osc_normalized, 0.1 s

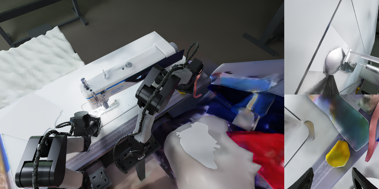R 134 -517 43, 26 -26 -93, -76 -65 -3, 66. L 254 -67 13, 53 -54 -66, 40 -53 75, 0. Camera -210 -33 862, 45 -30 -84, -58 -81 -2

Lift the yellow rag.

[0.000, 0.002, -0.003, 0.000, 0.000, 0.000, -0.41, 0.000, 0.000, 0.000, 0.000, 0.000, 0.000, 1.00]
